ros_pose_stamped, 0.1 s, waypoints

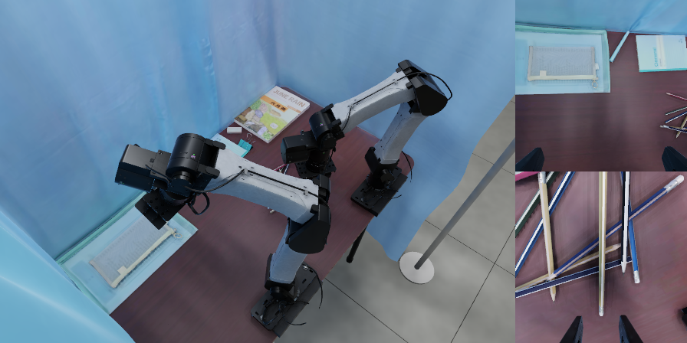R 141 -64 83, 8 -4 -100, -53 -85 0, 32. L 251 323 336, 51 -12 -85, 0 -99 13, 95. Camera -185 528 1005, 41 -44 -80, -75 -66 -1
right_pose: {position: {x: 0.1406, y: -0.0641, z: 0.0829}, orientation: {x: 0.960, y: -0.275, z: 0.042, w: 0.010}}
right_gripper: {position: 0.0321}
left_pose: {position: {x: 0.2505, y: 0.3231, z: 0.3355}, orientation: {x: 0.963, y: 0.017, z: 0.262, w: 0.065}}
left_gripper: {position: 0.0946}

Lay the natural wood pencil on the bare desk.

right_pose: {position: {x: 0.1384, y: -0.0675, z: 0.0829}, orientation: {x: 0.959, y: -0.278, z: 0.037, w: 0.022}}
left_pose: {position: {x: 0.2497, y: 0.3224, z: 0.3359}, orientation: {x: 0.964, y: 0.014, z: 0.259, w: 0.060}}
